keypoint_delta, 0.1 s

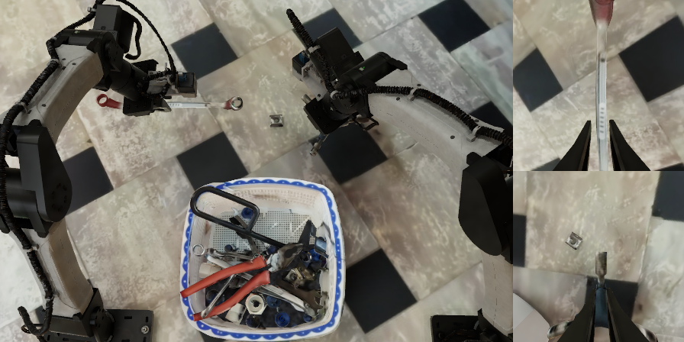R 78 805 412, -21 94 26, 79 1 61, 14. L -237 805 451, 34 93 12, -3 13 -99, 24. Camera 884, -6 94 35, 100 6 0

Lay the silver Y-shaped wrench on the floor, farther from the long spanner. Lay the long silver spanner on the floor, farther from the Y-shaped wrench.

R531504493517500511496500491 L465502502500498523498504476
